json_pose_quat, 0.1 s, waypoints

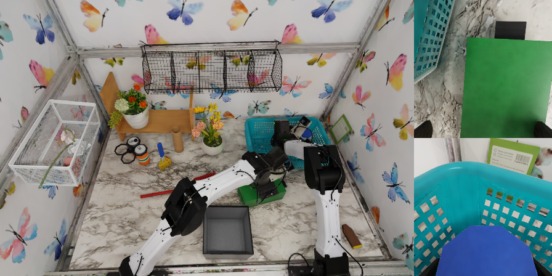R 566 -399 63, 46 -82 -33, -87 -49 1, 72. L 314 -156 92, 30 -28 -91, -93 -30 -21, 91. Camera -132 63 886, 65 -1 -76, -2 -100 -1
{"right": {"position": [0.566, -0.399, 0.063], "rotation": [0.295, 0.706, -0.407, 0.499], "gripper": 0.072}, "left": {"position": [0.314, -0.156, 0.092], "rotation": [0.023, 0.780, -0.589, 0.209], "gripper": 0.091}}

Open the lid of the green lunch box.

{"right": {"rotation": [0.295, 0.709, -0.406, 0.496]}, "left": {"position": [0.307, -0.158, 0.072], "rotation": [0.061, 0.774, -0.609, 0.163]}}
